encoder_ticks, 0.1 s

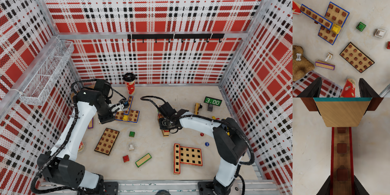R joints 38 106 70 -31 5 32, 340 -54 70, 36 17 -92, 12 -98 -13, 31. L joints -12 84 91 -78 -1 60, 300 244 251, 31 -6 -95, -91 -32 -27, 59. Camera -122 57 899, 64 0 -77, -1 -100 -1
2482,3257,2850,1691,2109,2408,31,1917,3006,3080,1157,2041,2736,59

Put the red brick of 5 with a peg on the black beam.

2484,3222,2757,1880,2222,2329,18,1917,3006,3080,1157,2041,2736,59
